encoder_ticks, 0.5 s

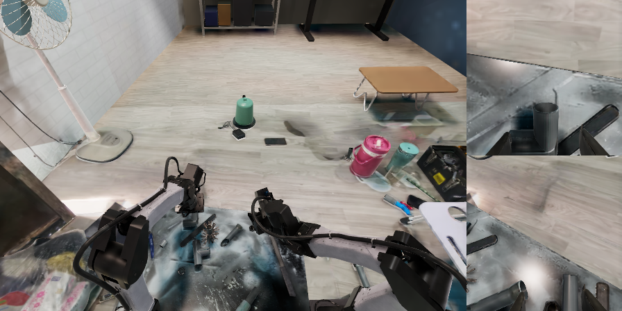R joints 45 88 42 9 12 18, 315 -36 103, 69 42 -58, 43 -89 -14, 42. L joints -19 102 72 -46 -5 -20, 361 204 64, 26 1 -97, 4 -100 0, 52. Camera -84 55 848, 68 -2 -73, -3 -100 0
2563,3045,2526,2148,2180,2257,42,1837,3213,2864,1528,1993,1820,52

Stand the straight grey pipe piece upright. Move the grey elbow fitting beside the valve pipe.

2556,3101,2494,2217,2221,2309,42,1837,3213,2864,1528,1993,1820,51
